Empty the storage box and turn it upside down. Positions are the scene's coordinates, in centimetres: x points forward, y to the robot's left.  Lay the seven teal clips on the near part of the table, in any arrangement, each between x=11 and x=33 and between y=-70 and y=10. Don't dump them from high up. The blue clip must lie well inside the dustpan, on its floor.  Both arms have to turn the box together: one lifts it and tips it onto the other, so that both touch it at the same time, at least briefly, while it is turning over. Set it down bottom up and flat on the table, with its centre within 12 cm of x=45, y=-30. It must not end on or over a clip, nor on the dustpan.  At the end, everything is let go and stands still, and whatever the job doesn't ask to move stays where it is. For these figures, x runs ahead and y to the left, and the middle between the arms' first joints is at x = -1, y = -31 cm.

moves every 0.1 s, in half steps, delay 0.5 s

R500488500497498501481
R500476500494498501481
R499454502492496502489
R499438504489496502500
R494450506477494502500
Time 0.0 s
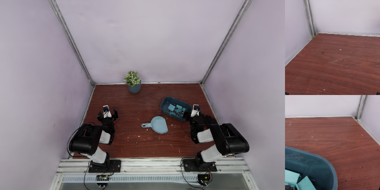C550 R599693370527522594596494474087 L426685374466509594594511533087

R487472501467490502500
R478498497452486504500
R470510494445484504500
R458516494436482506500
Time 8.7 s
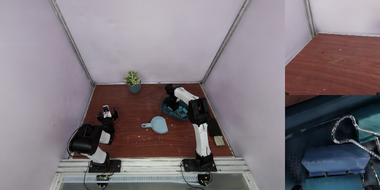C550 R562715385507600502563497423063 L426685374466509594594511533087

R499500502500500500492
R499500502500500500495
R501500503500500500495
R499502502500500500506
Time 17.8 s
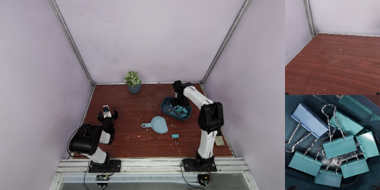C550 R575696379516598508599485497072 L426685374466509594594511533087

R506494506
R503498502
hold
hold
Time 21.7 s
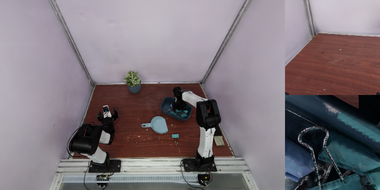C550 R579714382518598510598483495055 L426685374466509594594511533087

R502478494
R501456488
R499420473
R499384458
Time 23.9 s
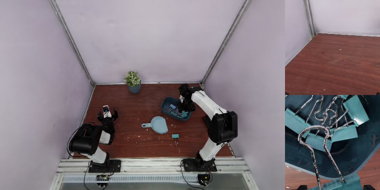C550 R580688363514599507599486503055 L426685374466509594594511533087

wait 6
R501498469499496504500
R500498435498490506500
R499506386495482511500
R496512358492476516500
R493542359489474517500
R491570366489474517500
R489604387487476513500
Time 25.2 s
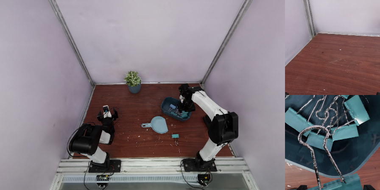C550 R580687360513599508599487503055 L426685374466509594594511533087

R487620407491480511500
R488612446496486509500
R488600475502490508500
R489578502506492509500
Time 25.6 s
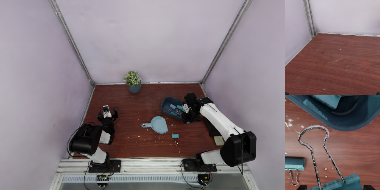C550 R581690336506600506599493513055 L426685374466509594594511533087

R488566514507494507500
R489546512504494505500
R492530509
R493520503
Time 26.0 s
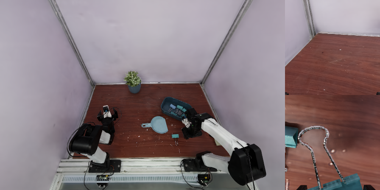C550 R581707322503600500598497519055 L426685374466509594594511533087

R495518497
R498518492494496501500
R498518489494496501500
R498516489494496501500
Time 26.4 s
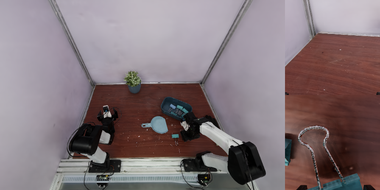C550 R580713324501600504598498520055 L426685374466509594594511533087

R498510492
R499504497
hold
hold
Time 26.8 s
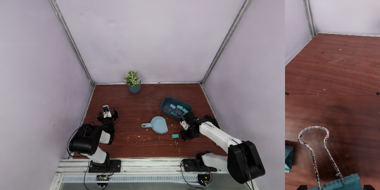C550 R580714324501600504598498521055 L426685374466509594594511533087

hold
hold
R501500498500502500514
R501500498500502500514
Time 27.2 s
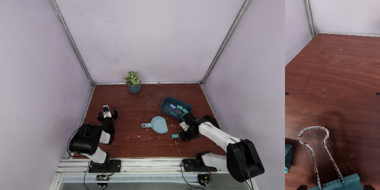C550 R579715323500600503597499522055 L426685374466509594594511533087

R500500500500502500510
hold
hold
hold
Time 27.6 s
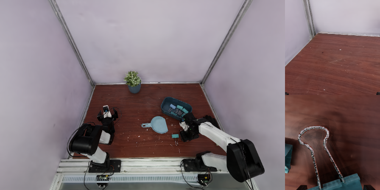C550 R579716323500600503597499522058 L426685374466509594594511533087

hold
hold
R501466503
R500434507
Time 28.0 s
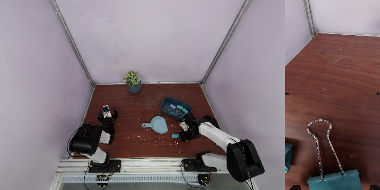C550 R579716323500600503597499522068 L426685374466509594594511533087

R492400545503520499500
R487384578504536501500
R483400609503554499500
R484426621498568499500
R483456630497576498500
R483474640499582497500
R486490647502586497500
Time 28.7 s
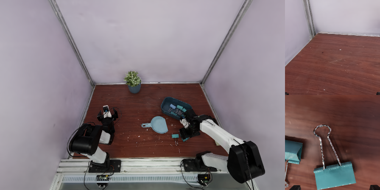C550 R577703330499600506599500517068 L426685374466509594594511533087

R487498650505588496500
R488500648505586496500
R491500643505584496500
R497500620503576495500
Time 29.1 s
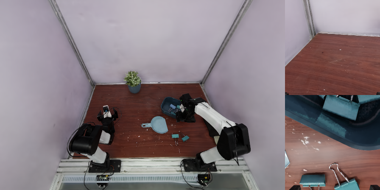C550 R571694355500600507598502480068 L426685374466509594594511533087

R501502597502566494500
R511502548496546492500
R517502514494528491500
R521502490494516491500
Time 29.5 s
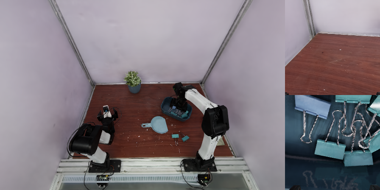C550 R567695377502600509585503447068 L426685374466509594594511533087

R520502492496510492500
R518502498498506492500
R518500498498504492500
R514500500500502493500
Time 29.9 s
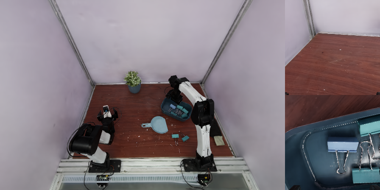C550 R564695390503599510569505428068 L426685374466509594594511533087

R511500502
R505500503
hold
hold
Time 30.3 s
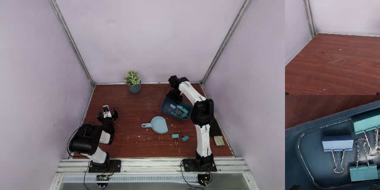C550 R565695388505600508567503426068 L426685374466509594594511533087

hold
hold
R504530508500498500500
R509558516498494499500
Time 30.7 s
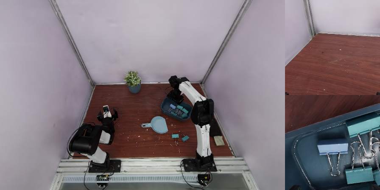C550 R566695388508599508567501425068 L426685374466509594594511533087

R514588519497492498500
R516604523497490498500
R509596518500492500500
R503578517502492501500
R496552517506494502500
R494536516506494502500
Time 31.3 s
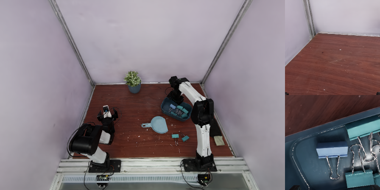C550 R568700389508599507567500425068 L426685374466509594594511533087

R494526508503494502500
R497518505
R497516501
R498516496
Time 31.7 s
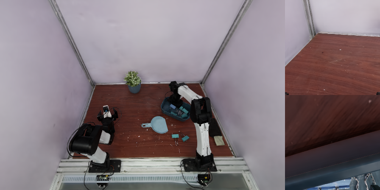C550 R570713390509599505568498426068 L426685374466509594594511533087

R498516496
R498514496
R498512496
R497508498
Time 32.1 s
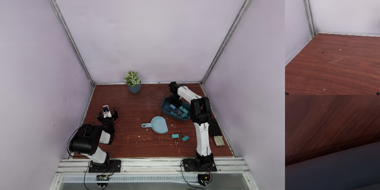C550 R570714392508599508568500427068 L426685374466509594594511533087

R497506498
R498502499
hold
hold
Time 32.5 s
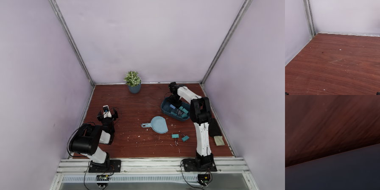C550 R570715392509599507569499428068 L426685374466509594594511533087

hold
R498500499500502500495
R500500500500502500495
R500500500500502500492
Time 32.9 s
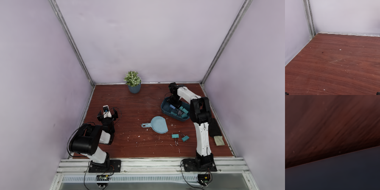C550 R570716391508599507570499428068 L426685374466509594594511533087

R500500500500502500492
R500500500500500500492
R500500500500500500492
R500500500500500500492
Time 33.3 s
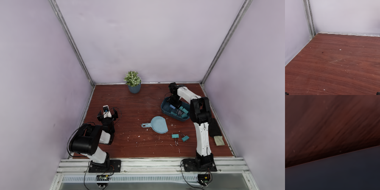C550 R569716391508599507570499428064 L426685374466509594594511533087

R500500500500502500492
R500500500500500500492
R500500500500500500495
R500500500500500500495
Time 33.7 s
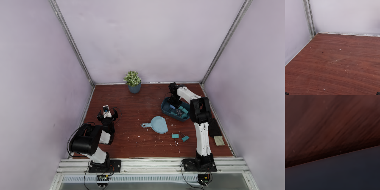C550 R569716391508599507570499428053 L426685374466509594594511533087

R500500500500500500506
hold
R499478497
R498458496
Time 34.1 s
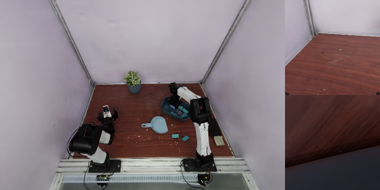C550 R569716391508599507570499428050 L426685374466509594594511533087

R494420491
R489384488
R468366472504486501500
R453358452504472501500
R438368437504460501500
R431378437506452502500
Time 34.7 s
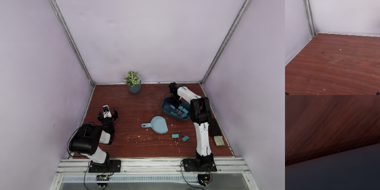C550 R569714391508599506570498428050 L426685374466509594594511533087

R456408458506464502500
R479434477506478502500
R495452489506488502500
R499458494508492503500
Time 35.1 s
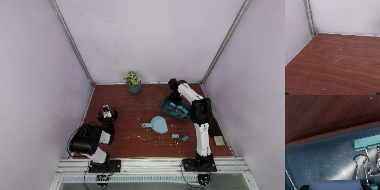C550 R565700387508600506575498434050 L426685374466509594594511533087

R499458497508494503500
R498458499509496504500
R498460499508496503500
R497466501508498503500
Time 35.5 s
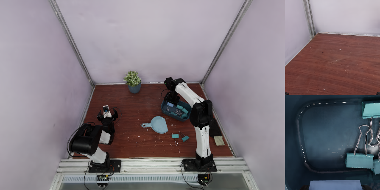C550 R559694383507600506583497445050 L426685374466509594594511533087

R499480502
hold
R500506500
R497508501
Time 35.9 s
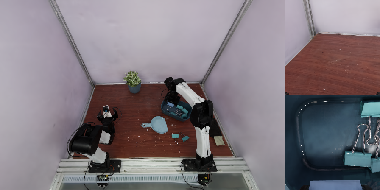C550 R559691382506600507585499447050 L426685374466509594594511533087

R499508502
R499508502
R500508500
R499508502
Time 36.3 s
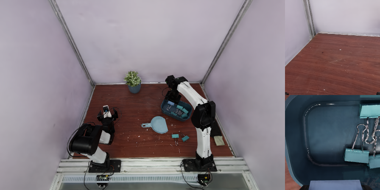C550 R559688383505599510585501447050 L426685374466509594594511533087

R500508500
R500508500
R500506500
R500506500
R500506500
R500506500
R500506500
R500506500
R500506500
R475506476500478500500
R449506454500456500500
R415502422502426501500
R387476406508402506500
R377466403514392512500
R379472407516388513500
R398498425514404512500
R417520440511418509500
R451512469509448508500
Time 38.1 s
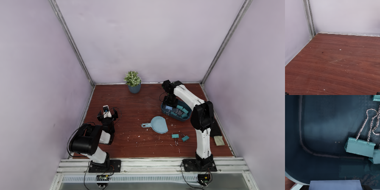C550 R550694372506600504596496472050 L426685374466509594594511533087

R473494494511470509500
R486476507512486511500
R491476506511492509500
R496476502507494507500
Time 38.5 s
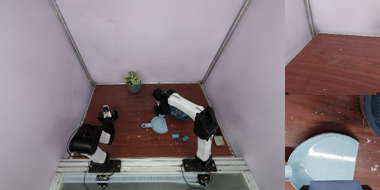C550 R533696358499600506597500523050 L426685374466509594594511533087

R497476501508496506500
R497476501507496504500
R497484501505498503500
R499494502
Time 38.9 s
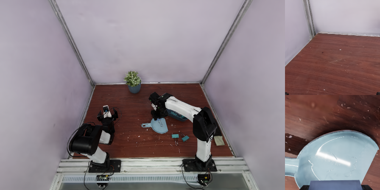C550 R529698357496600507594501533050 L426685374466509594594511533087

hold
R500504500
R500504500
hold
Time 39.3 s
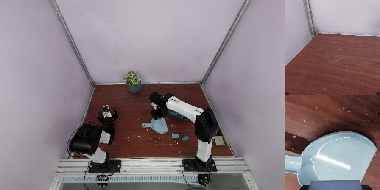C550 R529695358494599510594502535050 L426685374466509594594511533087

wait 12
R502526497
R504548493
R506572492499498502500
R502578497
R491566511504498505500
R481552521506496506500
R479540524506496506500
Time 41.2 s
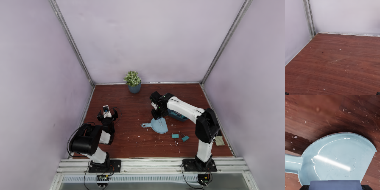C550 R530698357494599510594502535050 L426685374466509594594511533087

R486534517505498503500
R492522509
R496512507
R498508503
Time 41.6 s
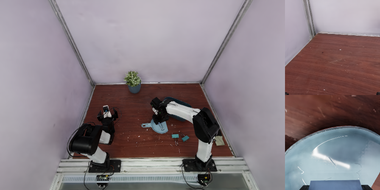C550 R531709355495600508593502536050 L426685374466509594594511533087

R499508502
R500508500
R501508498
R501506498
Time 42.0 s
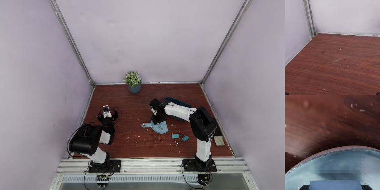C550 R529713357493599510593503536050 L426685374466509594594511533087

R501506498
hold
hold
hold
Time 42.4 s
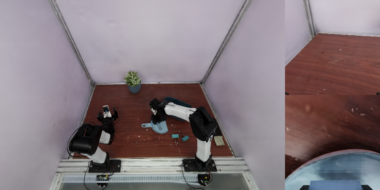C550 R529713357493599511593503536050 L426685374466509594594511533087

hold
R500500500500498500526
R500500500500498500526
R500500500500500500516
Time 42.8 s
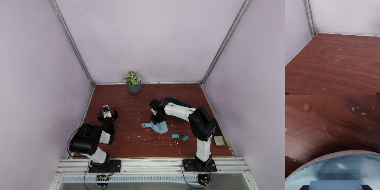C550 R529714357493599510593503536050 L426685374466509594594511533087

hold
hold
hold
hold
hold
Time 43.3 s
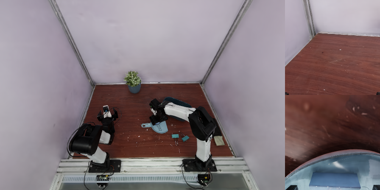C550 R529714357493599510593503537074 L426685374466509594594511533087

R500468500
R500438500
R513400509500506500500
R524372518504514501500
R550380526507524497500
R570398528506532494500
R604428543509548487500
R628448557509562482500
R645462570513570480500
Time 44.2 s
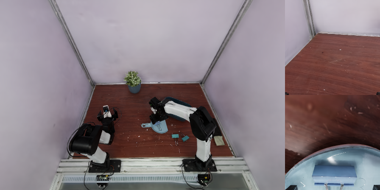C550 R529706359494599509593502536074 L426685374466509594594511533087

R650468578516574479500
R646478580517576478500
R643488581516576477500
R631498573513570477500
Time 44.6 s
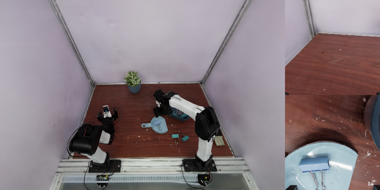C550 R541697365500599511599498517074 L426685374466509594594511533087

R621498564512564479500
R580490539508542484500
R543484519508524488500
R518480505506512492500
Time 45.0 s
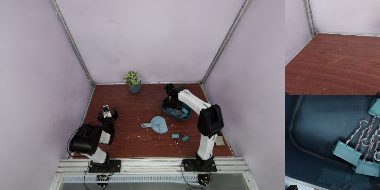C550 R564695377514598515597490479074 L426685374466509594594511533087

R506482502504506493500
R506482502504504493500
R506482502503504495500
R503484502503504495500
